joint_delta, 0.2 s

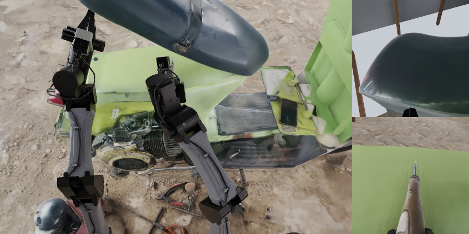R joints 37 106 140 -55 40 3, 434 -22 401, 95 -8 -29, -3 -98 17, 27. L joints 4 114 137 36 22 9, 458 172 627, 50 -35 79, -1 -91 -41, 0. Camera -108 -12 965, 58 -4 -82, -2 -100 3

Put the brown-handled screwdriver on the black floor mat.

R510471463514510511494 L493499499497520497500
